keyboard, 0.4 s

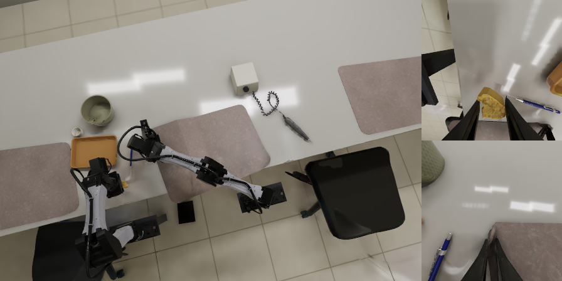R -300 1222 292, -28 77 57, 95 12 29, 10. L -408 1178 48, 1 100 -1, -37 1 93, 37. Camera 1243, 1 98 22, 100 -1 0

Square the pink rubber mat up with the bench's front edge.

R> d21 w42 i2 e5 x10 L> x37
